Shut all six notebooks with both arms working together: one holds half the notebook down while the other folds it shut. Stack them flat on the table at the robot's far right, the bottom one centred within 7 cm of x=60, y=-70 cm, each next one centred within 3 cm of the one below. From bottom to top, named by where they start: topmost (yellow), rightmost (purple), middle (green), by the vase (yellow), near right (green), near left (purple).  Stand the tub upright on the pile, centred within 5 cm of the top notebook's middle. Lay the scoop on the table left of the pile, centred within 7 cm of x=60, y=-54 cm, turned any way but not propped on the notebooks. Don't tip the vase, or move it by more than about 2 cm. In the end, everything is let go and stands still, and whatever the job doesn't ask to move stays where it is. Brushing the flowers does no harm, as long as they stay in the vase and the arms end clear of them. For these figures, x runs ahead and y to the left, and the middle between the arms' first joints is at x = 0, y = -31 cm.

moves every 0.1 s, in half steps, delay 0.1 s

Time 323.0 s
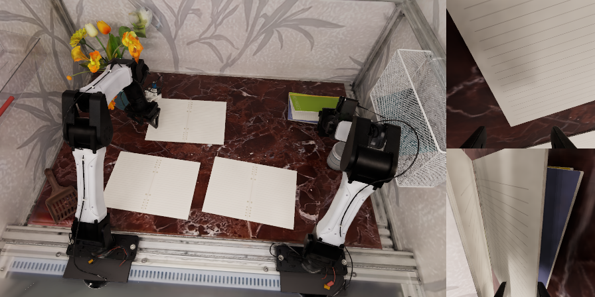C557 R598703419504565575496576435027 L437703404513599491594485468058

R496476468476500501500
R494490464476500503500
R492498464476500503500
R492500466478500503500
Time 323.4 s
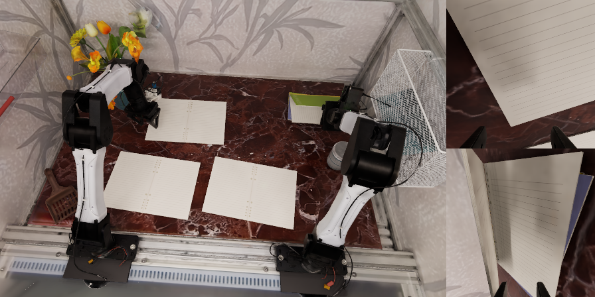C557 R599697418504570571497572430027 L437703404513599491594485468058

R492496470480500503500
R494492470482500503500
R494490472484500503500
R494496474486500503500
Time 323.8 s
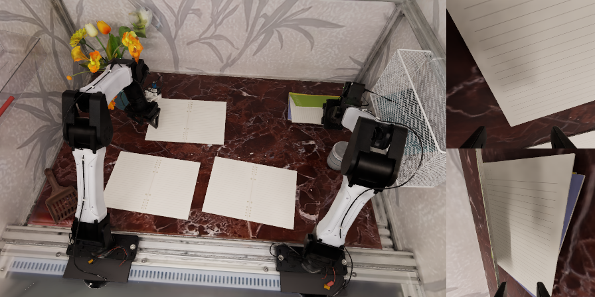C557 R599695418504573568496568427027 L437703404513599491594485468058

R494502472488502503500
R492508472488502503500
R492510472488502503500
R494508472488502503500
